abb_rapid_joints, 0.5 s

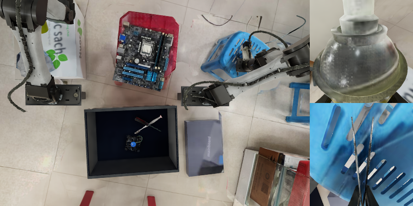R joints -59 138 50 0 -4 -59, 161 -553 285, 8 0 -100, 1 -100 0, 10. L joints -7 139 54 22 -66 -23, 380 416 403, 30 88 -36, 68 -46 -57, 63. Camera -6 1 1354, -3 -11 -99, 1 -99 11
T_ROB_R: MoveAbsJ [-58.9,138.1,49.8,0.5,-3.7,-59.0], vmax, fine, tool0;
T_ROB_R: g_MoveTo 10.1;
T_ROB_L: MoveAbsJ [-7.3,138.9,53.7,21.9,-66.3,-23.4], vmax, fine, tool0;
T_ROB_L: g_MoveTo 63.3;

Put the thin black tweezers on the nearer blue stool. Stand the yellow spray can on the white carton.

T_ROB_R: g_MoveTo 0.0;
T_ROB_L: MoveAbsJ [3.0,161.9,66.5,73.0,-66.9,-20.4], vmax, fine, tool0;
T_ROB_L: g_MoveTo 22.8;
